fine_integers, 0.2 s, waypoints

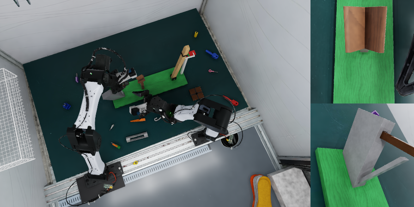R 299 24 90, 63 69 -36, 71 -31 63, 91. L 379 35 160, 0 -53 -85, -100 0 -1, 8. Camera 9 12 1093, 23 -8 -97, -34 -94 0
29864,2396,9028,-17950,-18092,-17527,9120,37893,3486,15994,19024,-19142,5507,789

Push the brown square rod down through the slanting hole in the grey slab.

29859,2396,9028,-17948,-18092,-17525,9120,37809,4961,14812,19466,-19136,4957,522
